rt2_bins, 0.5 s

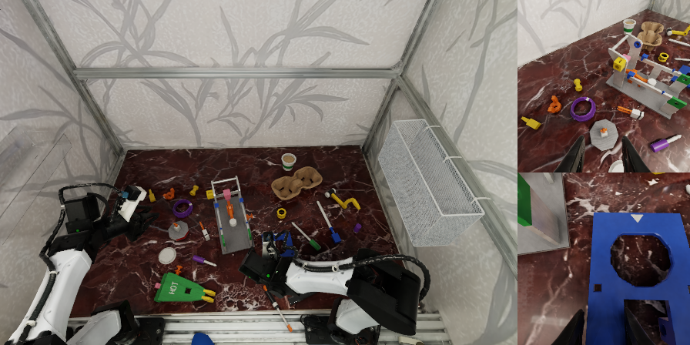R 190 -107 30, 55 5 -83, 9 -100 0, 38. L 285 251 203, 66 -56 -50, -64 -77 0, 35. Camera -121 -72 892, 63 0 -78, -1 -100 0

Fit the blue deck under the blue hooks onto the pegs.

0 128 127 143 127 128 128 255 128 128 128 128 128 128 160
